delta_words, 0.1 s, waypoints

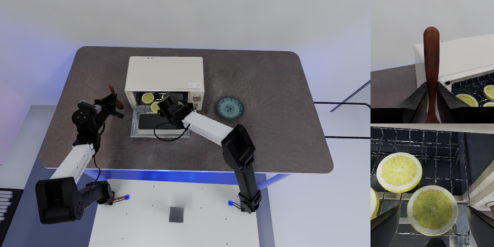R -25 841 523, 0 70 72, 100 -4 3, 76. L -291 719 496, 33 8 94, 94 2 -34, 11. Camera 945, 1 89 46, 100 -2 0

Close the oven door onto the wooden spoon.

R right 5 up 11 near 44 tipaway 2 ccw 13 tipright 11 open 1 L right 46 up 5 near 1 tipaway 6 close 11
